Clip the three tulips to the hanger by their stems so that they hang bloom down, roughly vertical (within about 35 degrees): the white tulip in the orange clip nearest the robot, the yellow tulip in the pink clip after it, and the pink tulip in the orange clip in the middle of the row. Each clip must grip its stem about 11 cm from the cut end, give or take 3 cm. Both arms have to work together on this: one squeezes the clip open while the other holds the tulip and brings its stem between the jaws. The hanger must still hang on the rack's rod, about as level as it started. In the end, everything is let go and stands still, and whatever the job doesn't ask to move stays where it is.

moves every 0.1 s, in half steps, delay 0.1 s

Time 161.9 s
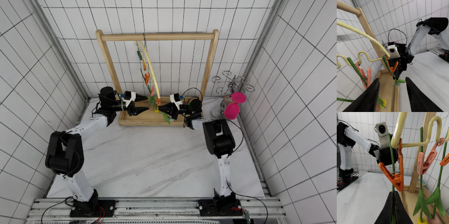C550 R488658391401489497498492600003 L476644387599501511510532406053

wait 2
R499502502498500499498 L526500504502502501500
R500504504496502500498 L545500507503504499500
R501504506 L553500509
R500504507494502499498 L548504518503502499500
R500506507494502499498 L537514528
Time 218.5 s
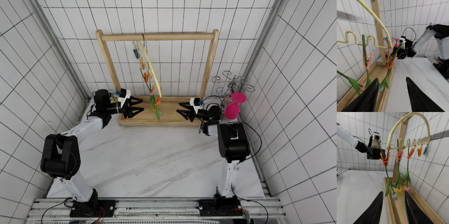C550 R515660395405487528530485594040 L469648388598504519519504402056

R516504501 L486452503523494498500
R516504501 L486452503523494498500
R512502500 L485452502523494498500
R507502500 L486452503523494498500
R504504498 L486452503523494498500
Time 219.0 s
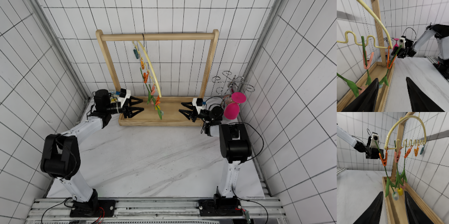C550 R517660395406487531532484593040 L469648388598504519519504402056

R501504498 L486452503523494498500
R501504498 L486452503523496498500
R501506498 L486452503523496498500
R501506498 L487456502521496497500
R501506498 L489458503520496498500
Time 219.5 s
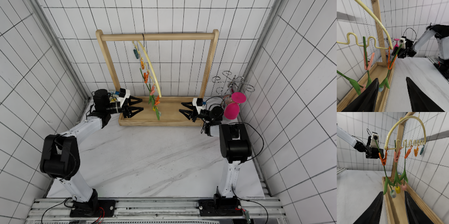C550 R518660395406487531533484593040 L469647388598504520520505402056

R501506498 L492460502520496498500
R501506498 L492460502518496497500
R501506498 L491462504518496497500
R501506498 L491464504518496497500
R501506498 L491464504517496499500
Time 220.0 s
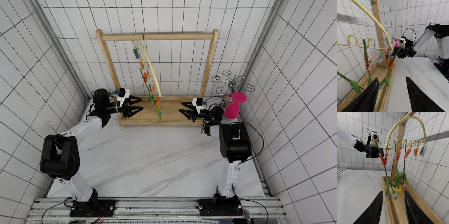C550 R518660395406486531533484593040 L469647388598503520520506402056

R501504498 L491466504515496498500
R500504500 L491466504515496498500
L491466504515496498500
L491466504515496498500
L491466504515496498500
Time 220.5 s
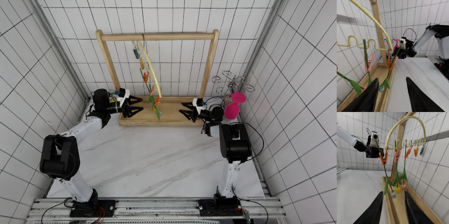C550 R518660395406487531533484593040 L469647388598503520520507402056

L491466504515496498500
L492468502515496498500
L496474502513498498500
L498482503507498500500
L500490504
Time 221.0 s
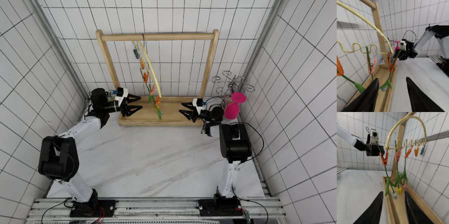C550 R518660395406487530532484593040 L468643388598501521521512403056

L500492504
L500492504
L500492504
L500492504
L500492504
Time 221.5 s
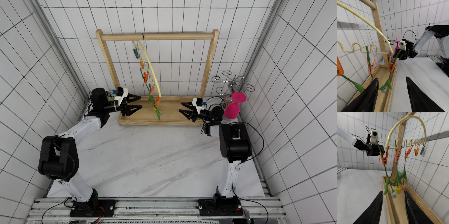C550 R518660395406487530532483593040 L468643388598501521521512403056

L500492504
L500496504
hold
hold
hold
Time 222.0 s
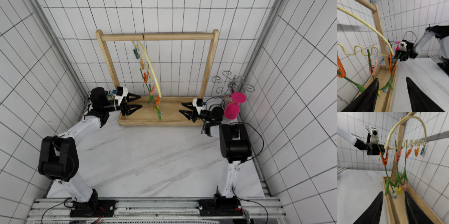C550 R518660395406487530532483593040 L468642389598501521521514403056

hold
hold
hold
hold
hold
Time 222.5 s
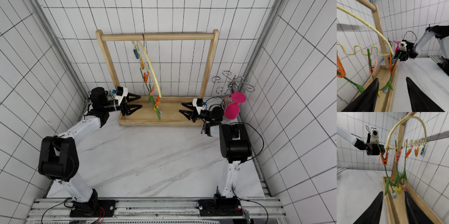C550 R518660395406487530532483593040 L468642389598501521521513403056

hold
hold
hold
hold
hold
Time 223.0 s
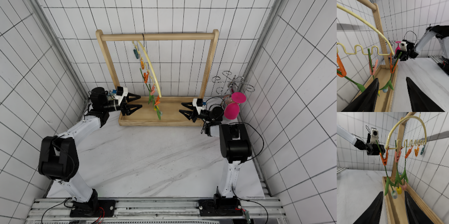C550 R518660395406487530532483593040 L468642389598501522521513403056

hold
hold
hold
hold
hold
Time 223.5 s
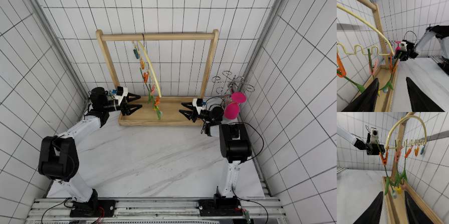C550 R518660395406487530532483593040 L468642389598501522521513403056

hold
hold
hold
hold
hold
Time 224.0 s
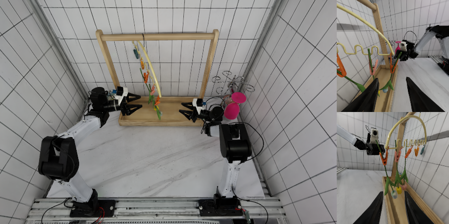C550 R518660395406487530532483593040 L468642389598501522521513403056

hold
hold
hold
hold
hold
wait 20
done
